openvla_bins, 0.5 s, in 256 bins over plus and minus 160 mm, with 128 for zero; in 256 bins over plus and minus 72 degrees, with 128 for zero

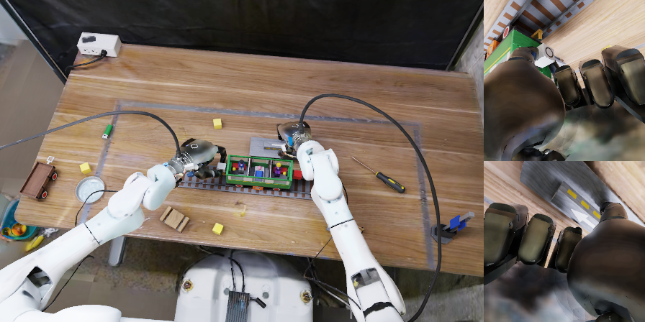R 128 -50 1250, -34 30 89, -9 93 -35, 39, tips 33 -133 245, 35 -183 246, 32 -137 144, 51 -142 133, 63 -144 118. L -60 18 1151, 39 38 84, 11 -92 37, 17, tips -39 152 232, -40 178 233, -17 148 143, 1 156 132, 19 161 122. Camera 1135, 0 -44 -90

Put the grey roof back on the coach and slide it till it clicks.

128 127 127 128 128 128 20 131 120 125 130 138 125 128 128 128 128 128 128 128 128 128 128 128 128 128 128 128 29 128 128 128 128 128 128 128 128 128 128 128 128 128 128 128
